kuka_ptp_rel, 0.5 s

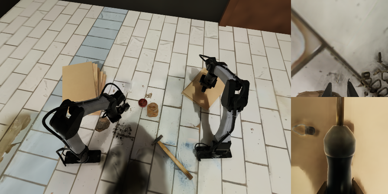R joints -2 123 97 -58 6 26, 437 -413 59, 11 -9 -99, -49 -87 3, 28. L joints -37 99 56 -48 1 18, 223 212 25, -1 0 -100, -82 -57 1, 18. Camera -185 41 991, 51 -3 -86, -4 -100 1

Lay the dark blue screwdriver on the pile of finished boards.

R: PTP_REL {A1 -1.20, A2 7.42, A3 6.35, A4 0.91, A5 0.03, A6 0.64}
R: GRIP(0.0)
L: GRIP(18.4)
